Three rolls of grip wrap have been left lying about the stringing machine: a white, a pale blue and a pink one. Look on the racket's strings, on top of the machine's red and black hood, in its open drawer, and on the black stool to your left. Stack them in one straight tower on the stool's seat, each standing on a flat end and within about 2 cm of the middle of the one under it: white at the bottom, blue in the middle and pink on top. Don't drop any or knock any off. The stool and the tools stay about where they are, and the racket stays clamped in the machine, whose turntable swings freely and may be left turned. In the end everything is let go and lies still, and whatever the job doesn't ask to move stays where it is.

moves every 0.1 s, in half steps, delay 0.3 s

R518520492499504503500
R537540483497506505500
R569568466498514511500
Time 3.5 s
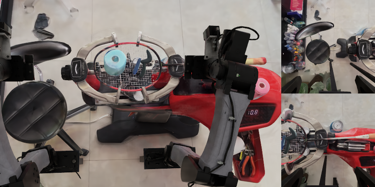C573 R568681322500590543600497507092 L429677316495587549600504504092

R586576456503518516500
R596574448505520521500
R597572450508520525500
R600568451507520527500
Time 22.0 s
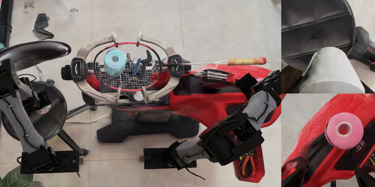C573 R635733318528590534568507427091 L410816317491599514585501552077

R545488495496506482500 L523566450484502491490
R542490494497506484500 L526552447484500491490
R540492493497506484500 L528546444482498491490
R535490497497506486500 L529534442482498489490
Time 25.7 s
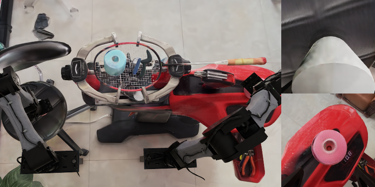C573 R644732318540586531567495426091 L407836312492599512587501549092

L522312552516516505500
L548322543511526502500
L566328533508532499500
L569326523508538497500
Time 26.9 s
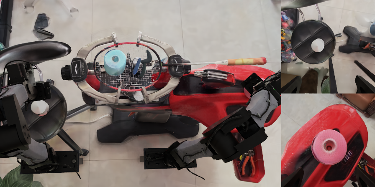C573 R644732318540586531567495426091 L421760318494596529599502515092

L600326470507558496500
L617338471505556496500
L626346472505552496500
L634356478505546496500
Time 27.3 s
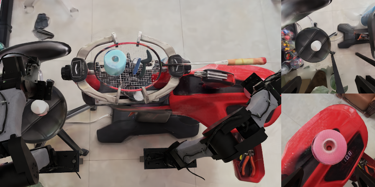C573 R644732318540586531567495426091 L430735315501594533599503488092

L638364483507540496500
L643374492507532496500
L642390500506524498500
L639410512504516499500
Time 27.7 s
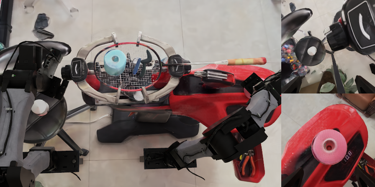C573 R644732318540586531567495426091 L449713315511594534591503460092

L638418521504510501500
L622428524506502500500
L610436524508496499500
L570456514508490497500
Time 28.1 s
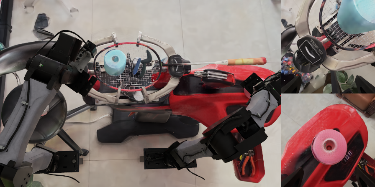C573 R644732318540586531567495426091 L474699317519593531581502442092

L542470507506490498500
L517476501506490498500
L508472499509492497500
L508466499511496494500
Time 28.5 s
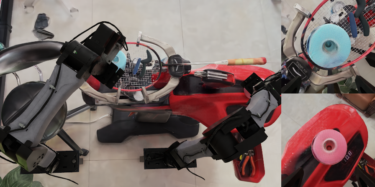C573 R644732318540586531567495426091 L492694322520593530579503439092

L506466498511498494500
L508466497511498494500
L508466497511498494500
L506466498511498494500
